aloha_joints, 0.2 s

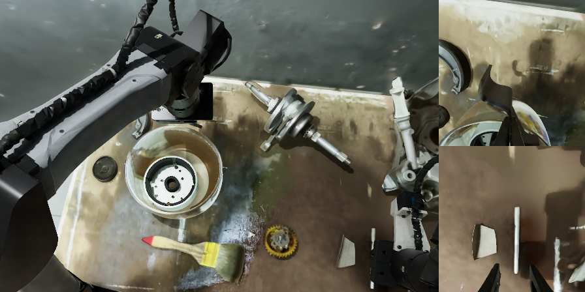R joints -17 65 35 -49 -4 -19, 192 -277 63, 20 1 -98, 5 -100 0, 34. L joints -20 106 83 -58 -8 -33, 366 122 110, 21 8 -98, 24 -97 -3, 4. Camera 93 -5 700, 35 8 -93, 22 -97 0
[-0.348, 1.843, 1.445, -1.004, -0.143, -0.572, 0.04, -0.292, 1.137, 0.611, -0.854, -0.068, -0.337, 0.36]

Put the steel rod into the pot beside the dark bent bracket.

[-0.346, 1.745, 1.433, -1.088, -0.194, -0.319, 0.00, -0.292, 1.137, 0.611, -0.854, -0.068, -0.337, 0.35]
